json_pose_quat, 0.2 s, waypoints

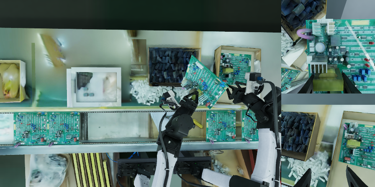R 468 -284 178, 62 23 -75, 17 -97 -16, 57. L 417 -83 224, 69 -63 -37, 53 8 85, 43. Camera 444 189 896, -2 -5 -100, -1 -100 5
{"right": {"position": [0.468, -0.284, 0.178], "rotation": [0.103, -0.933, -0.051, -0.340], "gripper": 0.057}, "left": {"position": [0.417, -0.083, 0.224], "rotation": [0.552, 0.668, 0.486, 0.111], "gripper": 0.043}}

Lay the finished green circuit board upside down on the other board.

{"right": {"position": [0.441, -0.262, 0.225], "rotation": [0.143, -0.901, -0.106, -0.395], "gripper": 0.051}, "left": {"position": [0.418, -0.083, 0.224], "rotation": [0.553, 0.668, 0.486, 0.111], "gripper": 0.000}}
